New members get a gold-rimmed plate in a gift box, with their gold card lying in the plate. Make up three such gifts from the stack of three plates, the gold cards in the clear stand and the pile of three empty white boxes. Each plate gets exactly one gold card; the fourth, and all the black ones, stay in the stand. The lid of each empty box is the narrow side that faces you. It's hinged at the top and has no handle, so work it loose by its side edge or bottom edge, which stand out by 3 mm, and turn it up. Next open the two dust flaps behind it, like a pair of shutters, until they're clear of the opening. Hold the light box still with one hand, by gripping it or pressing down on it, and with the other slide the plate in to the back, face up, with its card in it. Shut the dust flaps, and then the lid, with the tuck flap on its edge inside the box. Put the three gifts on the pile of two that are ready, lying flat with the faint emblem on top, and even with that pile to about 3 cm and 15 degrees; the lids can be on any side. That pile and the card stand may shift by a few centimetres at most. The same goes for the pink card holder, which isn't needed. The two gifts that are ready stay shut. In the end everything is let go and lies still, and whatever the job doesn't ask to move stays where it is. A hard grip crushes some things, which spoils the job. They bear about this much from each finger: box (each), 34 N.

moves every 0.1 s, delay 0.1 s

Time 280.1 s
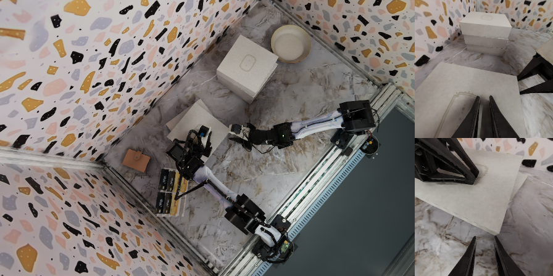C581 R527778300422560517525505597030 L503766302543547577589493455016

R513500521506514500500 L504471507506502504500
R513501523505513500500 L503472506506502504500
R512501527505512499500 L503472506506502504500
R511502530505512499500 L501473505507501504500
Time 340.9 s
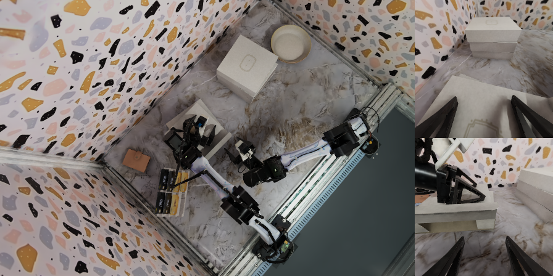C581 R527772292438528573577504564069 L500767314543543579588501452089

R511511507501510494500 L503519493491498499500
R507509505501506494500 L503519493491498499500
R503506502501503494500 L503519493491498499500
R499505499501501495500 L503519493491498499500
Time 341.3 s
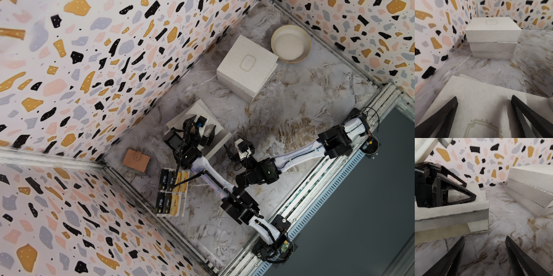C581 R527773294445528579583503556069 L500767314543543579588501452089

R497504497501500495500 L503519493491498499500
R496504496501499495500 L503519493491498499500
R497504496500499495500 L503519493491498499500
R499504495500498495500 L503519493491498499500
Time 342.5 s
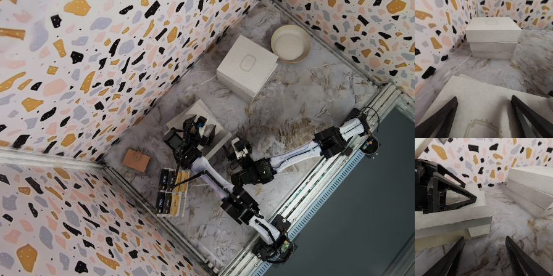C581 R526774295448528581584500554069 L500767314543543579588501452089

R500503496 L503519493491498499500
R500503496 L503519493491498499500
R500502496 L503519493491498499500
R500502497 L503519493491498499500
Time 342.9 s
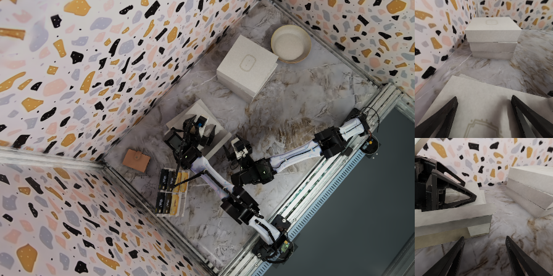C581 R526774295448529580584499555069 L500767314543543579588501452089

R500501498 L503519493491498499500
L503519493491498499500
L503519493491498499500
L503519493491498499500
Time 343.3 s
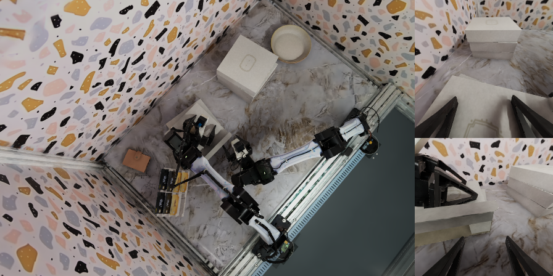C581 R526774294448530580583499555069 L500767314543543579588501452089

R497500503 L503519493491498499500
R493501506 L503519493491498499500
R490501509 L503519493491498499500
R488501510 L503519493491498499500
R487500513 L503519493491498499500
R486498515 L503519493491498499500
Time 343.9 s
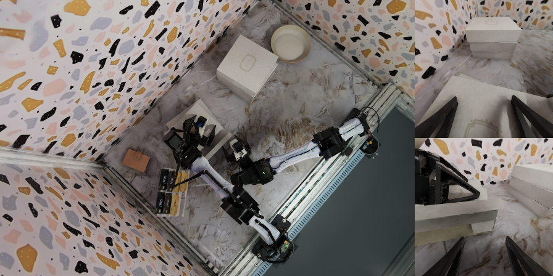C581 R524776295447530579583498556069 L500767314543543579588501452089

R492496516 L503519493491498499500
R498495516 L503519493491498499500
R504496516 L503519493491498499500
R507492516500499501500 L503519493491498499500
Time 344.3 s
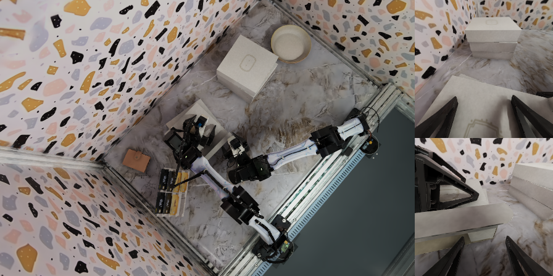C581 R523777298447529579583500556069 L500767314543543579588501452089

R508492518 L503519493491498499500
R508491519 L503519493491498499500
R506491519 L503519493491498499500
R508491521500500499500 L503519493491498499500
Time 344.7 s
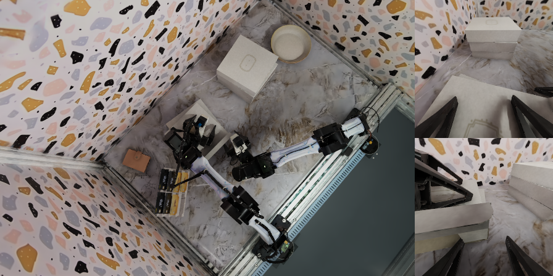C581 R525778300445530578582501558069 L500767314543543579588501452089

R508491521 L502519493491498499500
R509491522 L502519493491497499500
R509491523502502498500 L501519492490497499500
R510491525503502498500 L501519492490497499500
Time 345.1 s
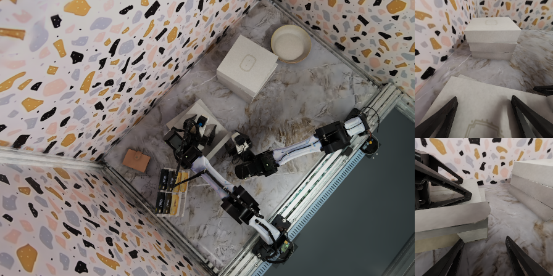C581 R526778300442530576580503560069 L500767314543543579587501452089

R510490526503502497500 L501519492490497499500
R510490528503503498500 L500519491490497499500
R510489528503504498500 L500519491490497499500
R509489527503504498500 L499519491490497499500
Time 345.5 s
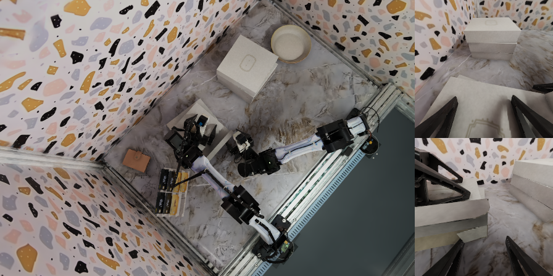C581 R527778302441531575579502562069 L501767314544543579587501451089

R507489525503505498500 L499519491490497499500
R507489524503505499500 L499519490490497499500
R506489523503505499500 L499519490491497499500
R506489523503505499500 L499518491491497499500
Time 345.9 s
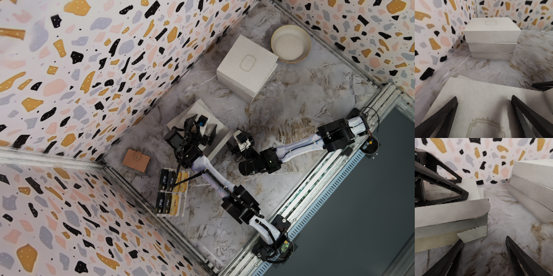C581 R528778302441531574579502562069 L501767314544543579587501451089

R506489523503505499500 L499519490491497499500
R505490521502505499500 L499519490490497499500
R504491516502504500500 L499519490490497499500
R503493506 L498519490490497499500
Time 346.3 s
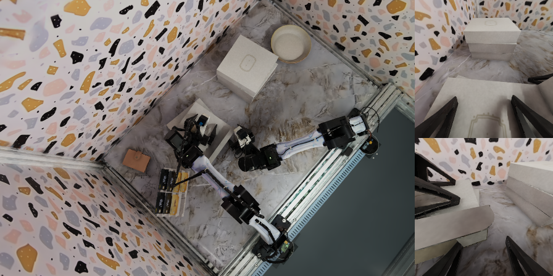C581 R529777309445531577581499558069 L501767315544543579587501451089

R502494495 L498519490490497499500
R501494492 L498519490491497499500
R500494492 L498518490491497499500
R500495493 L498518490491497499500
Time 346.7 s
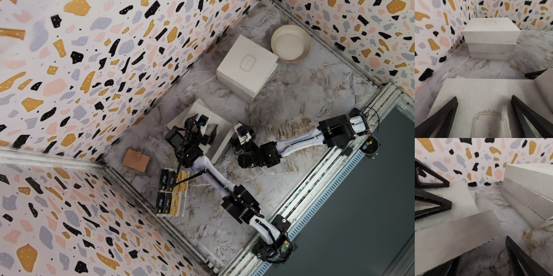C581 R530776310446530578582498558069 L502767315544543579587501451089

R498496494 L499518492491497500500
R497499494 L499518492491497500500
R497501495 L499518492491497499500
R497501495 L498518491491497499500
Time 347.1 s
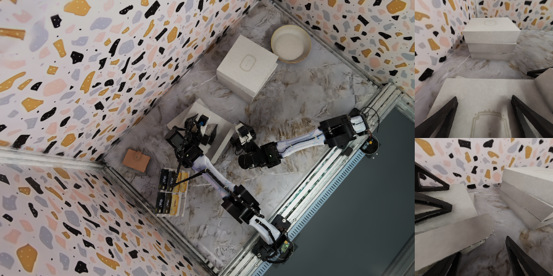C581 R530775310446529579582498557069 L502767315544543579587501451089

R497501496 L498518491491497500500
R497501496 L499518491491497499500
R497501497 L499518492491497499500
R497501497 L499518492491497500500
R497501497 L499518492491497499500
R498501498 L499518491491497499500
R498501499 L498518491491497499500
L499518491491497499500
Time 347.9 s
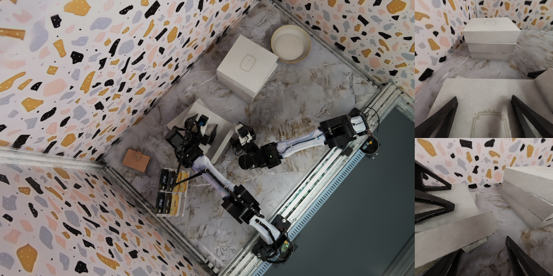C581 R529775309445529578582499558069 L502767315544543579587501451089

L499518492491497499500
L499518492491497499500
L499518491491497499500
R503500501 L499518491491497499500
R507500503 L499518491491497499500
R511500502 L499518492491497499500
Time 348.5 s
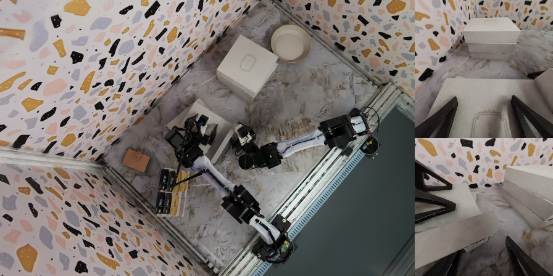C581 R530775309445530578581499558069 L502767315544543579587501451089

R513499500 L499518492491497499500
R514497499 L499518491491497499500
R515497500 L499518491491497499500
R517498503 L499518492491497499500
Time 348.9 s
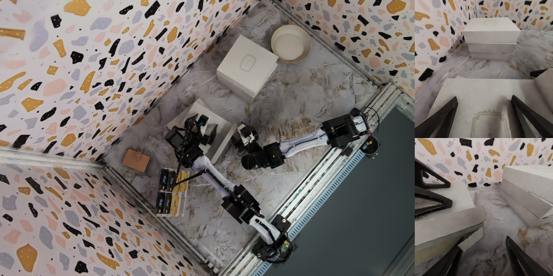C581 R533775309444530577581498559069 L502767315544543579587501451089

R517499506 L499518492491497499500
R517500510 L499518492491497500500
R516500512 L499518491491497499500
R513500515 L499518491491497499500
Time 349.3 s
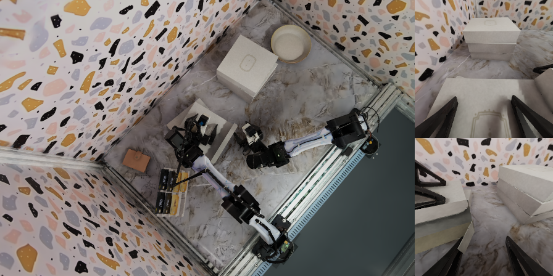C581 R538775310444530577581498559069 L502767315544543579587501451089

R511499516 L499518491491497499500
R508500520 L499518491491497499500
R507500523 L499518492491497499500
R504500518 L499518492491497499500
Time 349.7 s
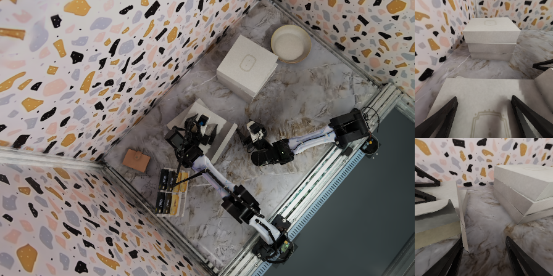C581 R542776314444530577581499559069 L502767315544543579587501451089

R502500512 L499518492491497499500
R507494494500499500500 L499518491491497499500
R515488482 L499518491491497499500
R511489472500491499500 L499518491491497499500
